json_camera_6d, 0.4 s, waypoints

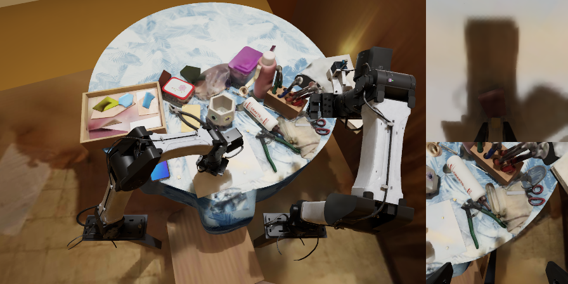R 329 -91 684, -4 4 100, 100 0 4, 95. L -4 112 892, -3 49 87, 90 39 -19, 16. Camera 857, 1 -48 -88
{"right": {"position": [0.329, -0.091, 0.684], "rotation": [0.000, -0.999, 0.042, 0.999, 0.001, 0.036], "gripper": 0.095}, "left": {"position": [-0.004, 0.112, 0.892], "rotation": [0.428, -0.783, 0.451, 0.903, 0.386, -0.187], "gripper": 0.016}}

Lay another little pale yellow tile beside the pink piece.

{"right": {"position": [0.329, -0.091, 0.684], "rotation": [-0.001, -0.999, 0.042, 0.999, 0.001, 0.036], "gripper": 0.095}, "left": {"position": [-0.025, 0.097, 0.862], "rotation": [0.518, -0.741, 0.428, 0.855, 0.464, -0.231], "gripper": 0.026}}
